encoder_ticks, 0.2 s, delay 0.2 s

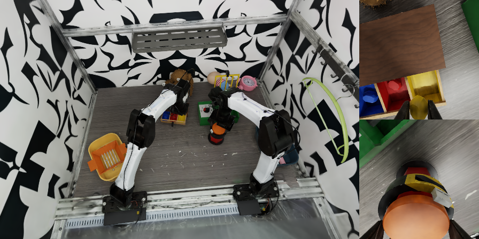R joints 23 102 82 -69 0 58, 303 -175 119, 0 0 -100, -57 -82 0, 70. L joints -36 138 125 -64 -2 -7, 440 17 80, 21 -10 -97, -45 -89 0, 18. Camera -181 50 940, 56 -3 -83, -8 -100 -2
2305,3205,2981,1258,2044,2706,70,1633,3615,3475,1324,2024,1971,18

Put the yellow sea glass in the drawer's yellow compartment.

2305,3205,2981,1258,2044,2706,66,1633,3636,3463,1352,2034,1976,14
